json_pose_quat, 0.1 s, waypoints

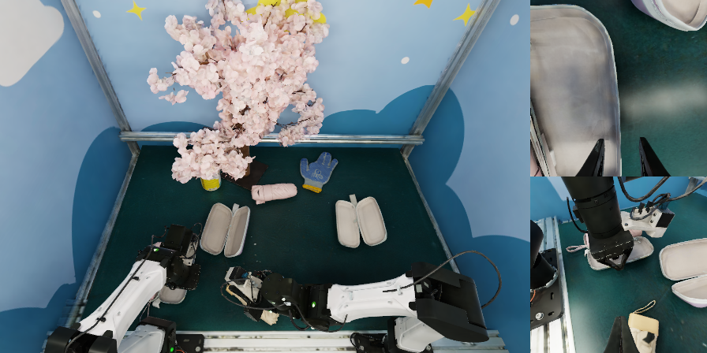R 120 125 123, 34 82 -46, 93 -38 0, 0. L 175 266 37, 17 -6 -98, -16 -99 4, 30. Camera -122 67 891, 63 -3 -78, -1 -100 3
{"right": {"position": [0.120, 0.125, 0.123], "rotation": [0.291, -0.709, -0.476, -0.431], "gripper": 0.000}, "left": {"position": [0.175, 0.266, 0.037], "rotation": [0.025, 0.993, -0.076, 0.089], "gripper": 0.030}}

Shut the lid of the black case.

{"right": {"position": [0.120, 0.124, 0.124], "rotation": [0.288, -0.714, -0.472, -0.428]}, "left": {"position": [0.187, 0.268, 0.029], "rotation": [0.004, 0.991, -0.070, 0.118]}}
